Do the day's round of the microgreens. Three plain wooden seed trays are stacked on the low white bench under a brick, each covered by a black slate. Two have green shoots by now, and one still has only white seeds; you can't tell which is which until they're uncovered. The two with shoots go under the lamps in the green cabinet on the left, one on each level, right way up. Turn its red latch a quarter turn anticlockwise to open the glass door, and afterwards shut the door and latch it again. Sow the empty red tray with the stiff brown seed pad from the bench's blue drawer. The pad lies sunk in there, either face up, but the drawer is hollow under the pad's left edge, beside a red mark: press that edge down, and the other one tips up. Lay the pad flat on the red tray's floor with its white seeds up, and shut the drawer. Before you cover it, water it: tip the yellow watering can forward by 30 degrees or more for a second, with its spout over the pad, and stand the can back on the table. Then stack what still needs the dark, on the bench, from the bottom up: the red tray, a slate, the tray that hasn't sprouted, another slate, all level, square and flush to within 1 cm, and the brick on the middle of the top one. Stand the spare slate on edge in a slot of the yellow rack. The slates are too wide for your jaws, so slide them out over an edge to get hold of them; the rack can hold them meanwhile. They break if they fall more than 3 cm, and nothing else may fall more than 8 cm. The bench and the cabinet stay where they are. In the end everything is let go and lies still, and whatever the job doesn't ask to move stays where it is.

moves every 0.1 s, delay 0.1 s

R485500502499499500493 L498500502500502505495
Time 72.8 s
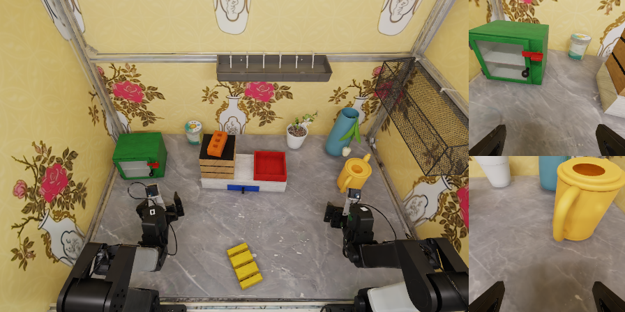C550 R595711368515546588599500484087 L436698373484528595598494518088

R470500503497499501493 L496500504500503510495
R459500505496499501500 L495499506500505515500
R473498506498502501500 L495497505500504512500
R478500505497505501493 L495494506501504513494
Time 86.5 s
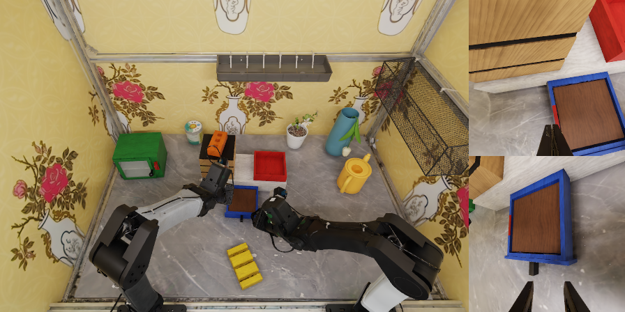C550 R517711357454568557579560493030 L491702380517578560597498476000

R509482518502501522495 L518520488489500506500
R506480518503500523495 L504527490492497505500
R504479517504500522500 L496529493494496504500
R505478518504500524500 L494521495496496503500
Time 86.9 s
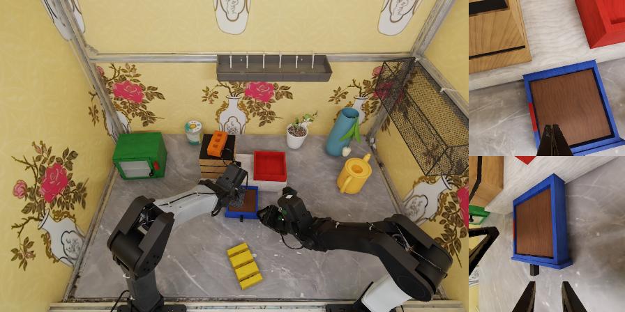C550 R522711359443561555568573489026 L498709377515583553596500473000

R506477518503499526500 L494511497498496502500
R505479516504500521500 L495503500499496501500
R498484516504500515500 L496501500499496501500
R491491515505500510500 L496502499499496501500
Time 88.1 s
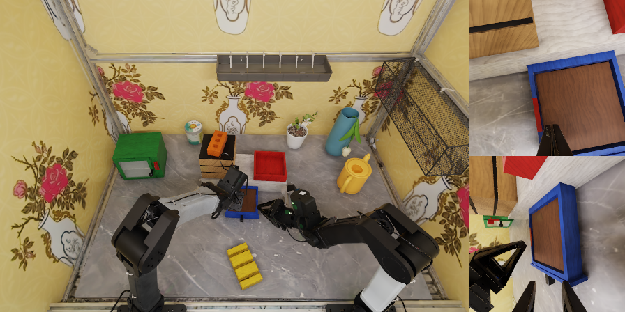C550 R520709364429547552548587487026 L496712376512585552597501476000

R498491514506503503500
R498492514506503502500
R499492514506503502500
R499492513505503502500
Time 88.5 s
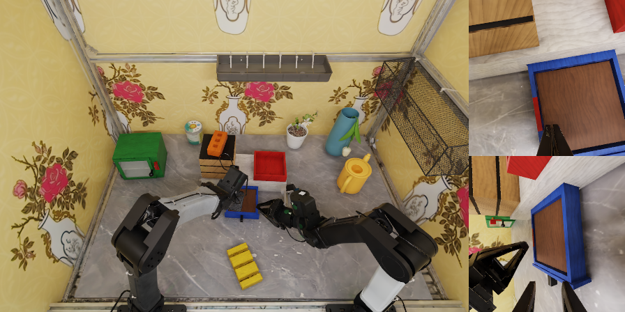C550 R520709365428545553547588489026 L496712376512585552597501476000

R500492510504502502500
R501495507503502501500
R502498504
R502501502
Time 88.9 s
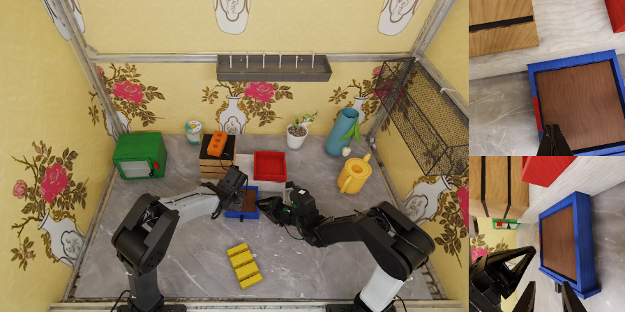C550 R519707367428542556545589492026 L496712376512585552597501476000

R502502501
R501502500
R501502500
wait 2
L502506503
L502511504
L502513504
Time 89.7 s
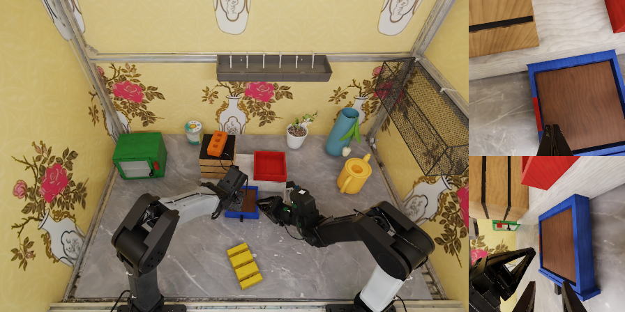C550 R519707367429542556546589492026 L496712377512585552597501476000

L501515503
L500514502
L499515501
L498515499
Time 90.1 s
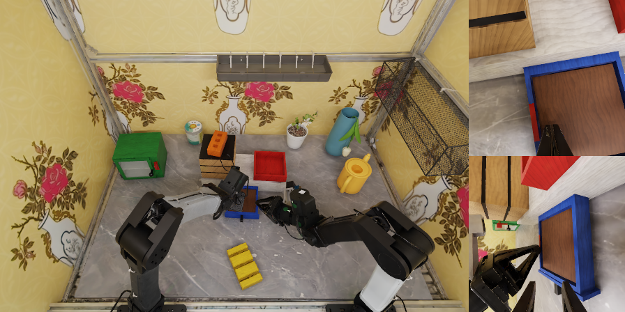C550 R519707367429542556546589491026 L497715378512584553597501476000

L498515498
L498515497
L498515497
L498513497
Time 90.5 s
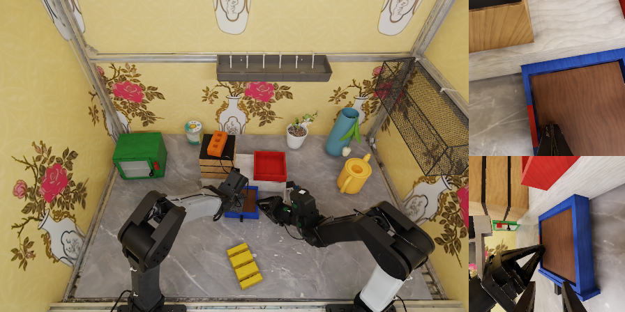C550 R519707367429542556546589491026 L497717378512584553597500476000

L498511497
L498510497
L498509497
L497510497
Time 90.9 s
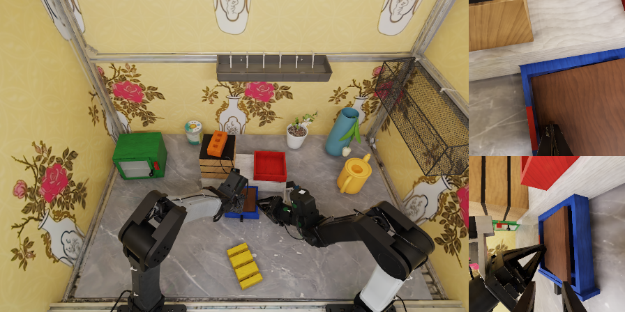C550 R519707367429542556546589491026 L497718378513584553597500476000

L497509497
L498506497
L498506496
L498506496
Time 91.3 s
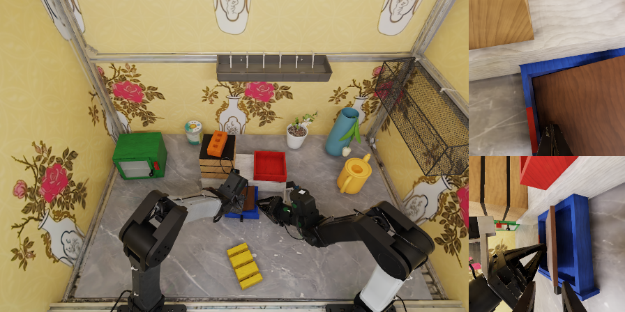C550 R519707367429542556546588491026 L497718378512583554597501477000

L498506496
L498506496
L498506496
L498505496
L498505496
L498505496
L498505496
R497503505 L498505496
R494506509 L498505497
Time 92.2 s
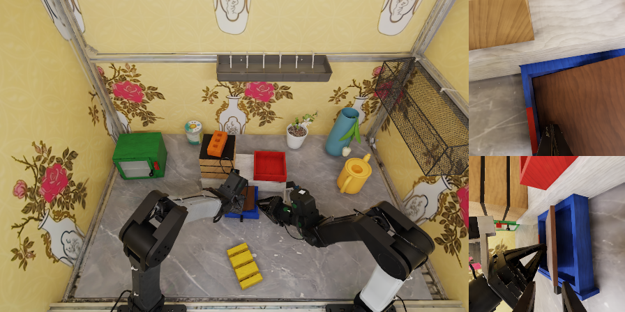C550 R519707367429543556546588491026 L497718378513583554597500477000

R491507511 L499504497
R489505510 L499504497
R492499507 L499504497
R492497508502501502500 L498504498
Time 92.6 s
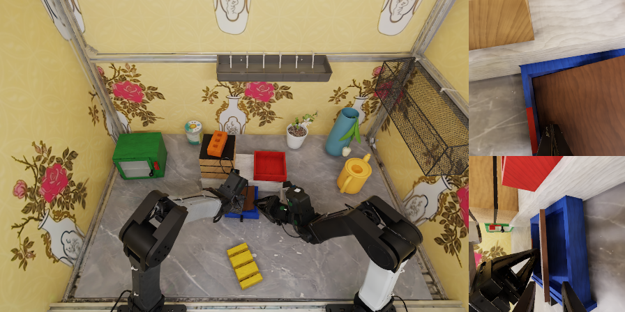C550 R517712370429545555547587489026 L497718378513583554597500477000

R492496508503501502500 L498504498
R492497508503501502500 L499504497
R491498506 L499504497
R490498505 L499504497
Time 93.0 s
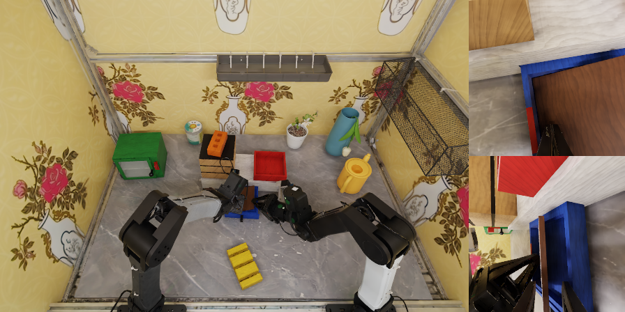C550 R516713372430545555547587489026 L497718378513583554597500477000

R489498505 L498504498
R491496504 L499504497
R493495502 L499504497
R494494500501499502500 L499504497
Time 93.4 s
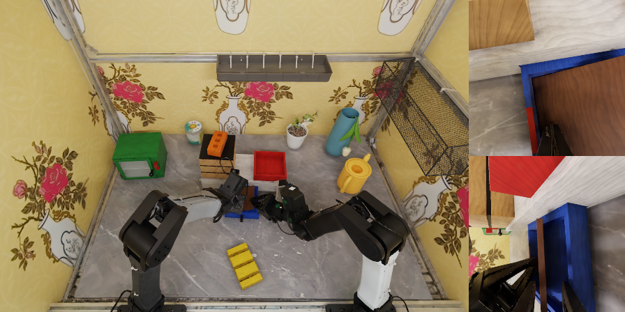C550 R515714373430545555547587489026 L497718378513583554597500477000

R494493500 L498504498
R494494499 L498504498
R495496498 L499504497
R496496498 L499504497
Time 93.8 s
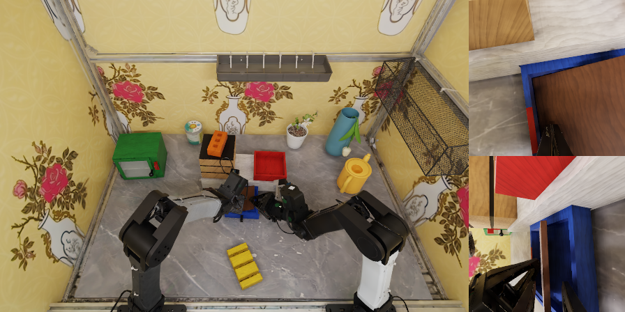C550 R514713374429544555547588490026 L497718378513583554597500477000

R497497499 L499504497
R499497500 L499504497
R499497501 L499504497
R500497501 L498504498
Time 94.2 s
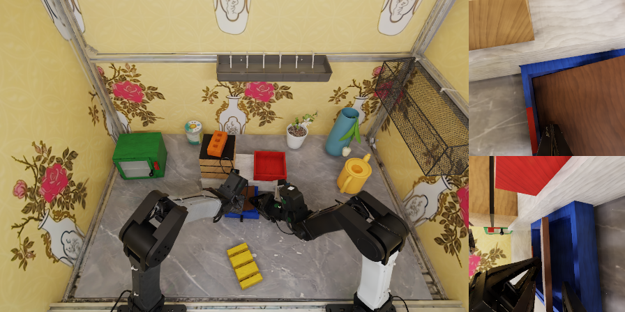C550 R514713373429544555547588490026 L497718378513583554597500477000

R500498501 L498504498
R500498501 L498504497
L499504497
L499504497
L499504497
R501499501502500503487 L499504497
R502499502503500505487 L499504497
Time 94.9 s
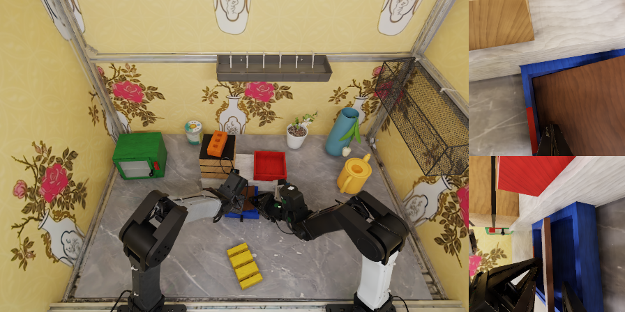C550 R513712374429542556545589491016 L497718378512583554597501477000

R502500501503500506481 L498504498
R502503499503499507487 L499504497
R502501498502498506495 L494491498
R501500498501499505500 L489476500
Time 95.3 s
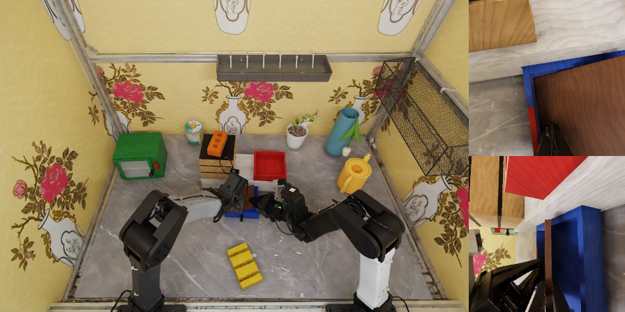C550 R513712374427538557542590495006 L497718379512583555597501477000

R501499498500499503500 L490473499
R504491496 L482462500499499500500
R506483494 L474451504503497500500
R510474494 L460449507507494500514
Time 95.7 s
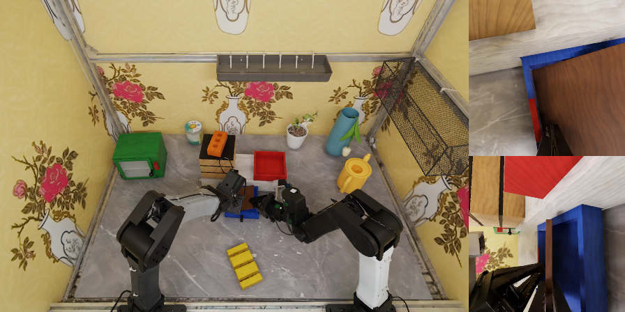C550 R513711374426536556541591494006 L495717375514587547596498474000

R512467494 L449451510511491500508
R512474495 L454458510513491500500
R514477494 L462461513515493499500
R515479494496499498495 L464461517517493498500
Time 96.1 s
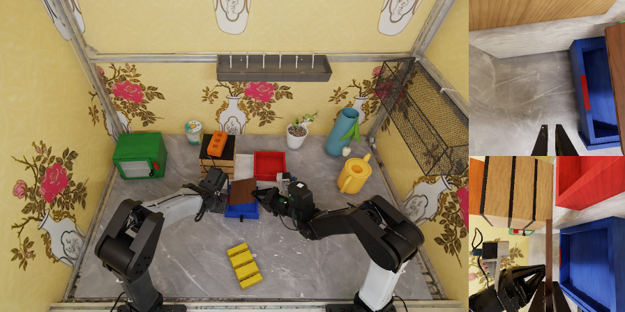C550 R516698374425532558538593497006 L477713372507588547598502482007

R516475495496499497495 L462461521519492497500
R515468497498499498495 L461459527521492497507
R513465498 L462457532522493496507
R513467498498498498495 L464457535522493496505
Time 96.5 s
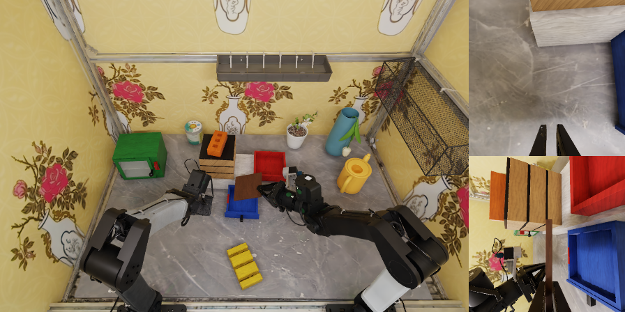C550 R520687374425532558537593497006 L462713373502586550600503491013

R510481497509494489495 L464457536522493497506
R506494495521489480495 L464458537522494497505
R503504494528485474495 L464458537522494498500
R502505495534483471495 L462457538523494498505
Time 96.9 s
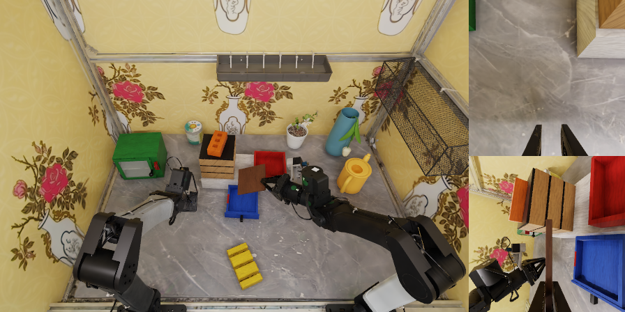C550 R522683374426533558548587512006 L451713377499584554600502499018

R502501497538482470496 L461456539523494499505
R501499498539482471496 L461457538523494500500
R502498498540482471495 L460458538522494501505
R501498498541481470495 L459461537521494501505
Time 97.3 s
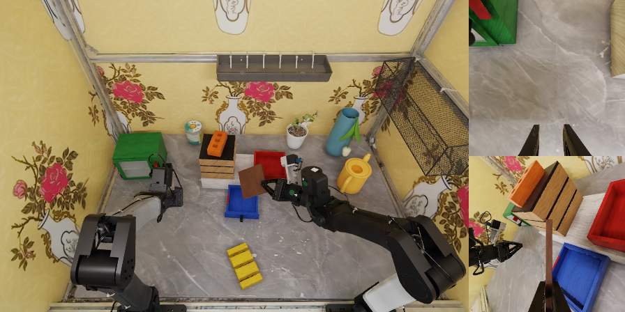C550 R522684374425534557565556551006 L437711383495579561600501508025

R501498498541481470495 L458463536520494501500
R501498498543481469495 L457463538521494502505
R501498498544480468495 L456461541522494502505
R502499498540482471495 L461459542522495503500
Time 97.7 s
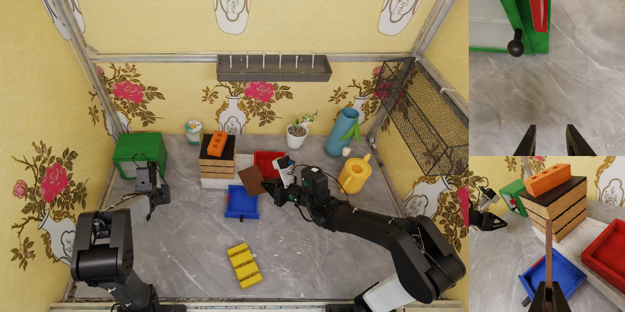C550 R522684374425534557564517575006 L426713385491577563599499514031

R502499498545480468495 L469463549521497504500
R502499498550477464495 L476468556520499504500
R501499497555475460495 L484466550519500504500
R501499497558474458496 L487461539518499504500
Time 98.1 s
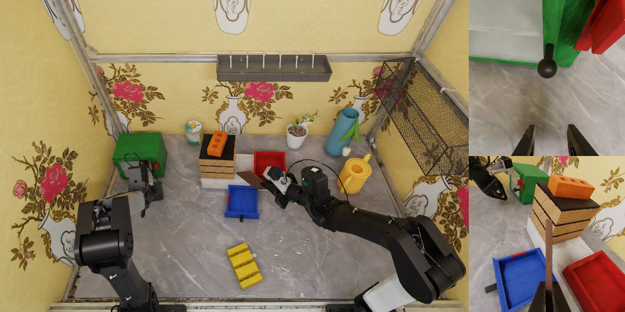C550 R522683375425534556544462582006 L420718393491576565599498516031

R501499497559473457496 L489453531518499505500
R501500497560473457496 L489451530518499505500
R508500511542485467495 L489452529518499505500
R515500525525498478495 L489453528517498505500
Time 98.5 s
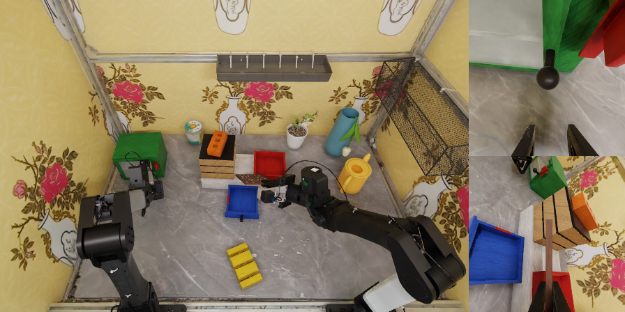C550 R522683375425535556501415553006 L420717394491574566599498516031

R519500534511508488495 L490456525516498504500
R522502541504514492495 L492465517512499503500
R523506541499516494496 L495477509508499502500
R523508539497517496496 L497490503503499501500
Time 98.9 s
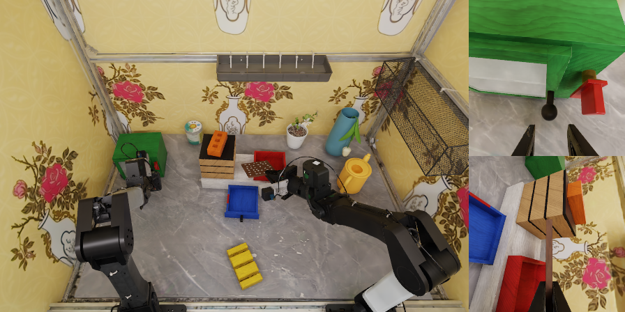C550 R527680386434534567497410544006 L417706401489564576599498516031

R524509538496517496496
R522510534495516497496 L500503498
R521510531494515498495 L501503498
R519510526495513499495 L501503498
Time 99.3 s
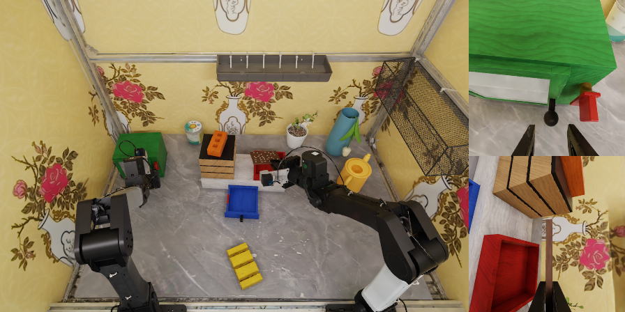C550 R533681398445536575501410544006 L417705401488563576599498517031

R514510517495510499495 L501503498
R511515511495507499495 L501503498
R508517507495505499495 L501503499
R507519506496504500495 L501502499
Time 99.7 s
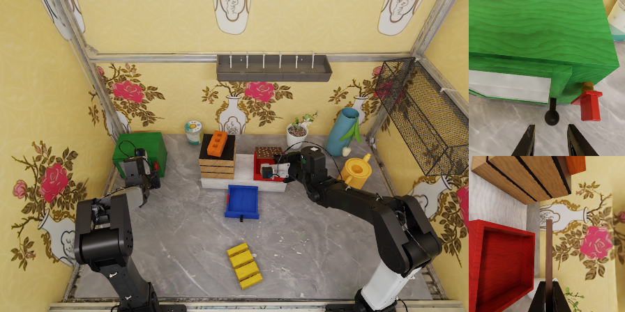C550 R535682402451538578503411545006 L417706401488564576599499517031

R506517505497504500495 L501502500
R506515505498504501495
R506513505499504501495
R506515505498503501495
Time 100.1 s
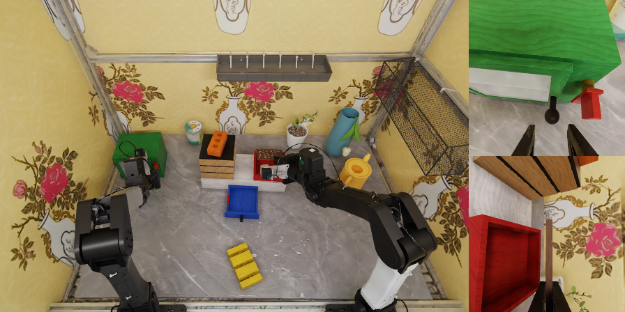C550 R536685403453539579504411546006 L417706400488564576599499517031

R506515503498503500495
R506513502498502500495
R505510501498502500495
R505510500
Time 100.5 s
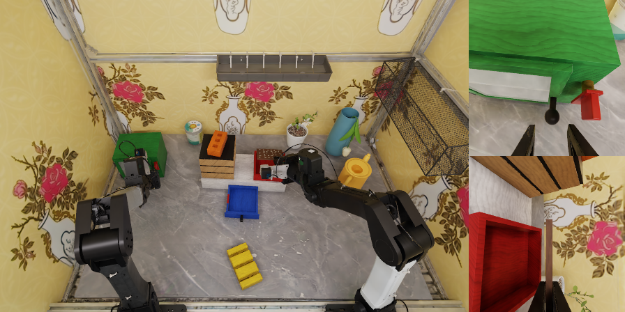C550 R536686404453539579504411546006 L417706400488564576599499517031

R505510500498502500495
R505510500497502500495
R505510499497502500495
R504509499
R502507498
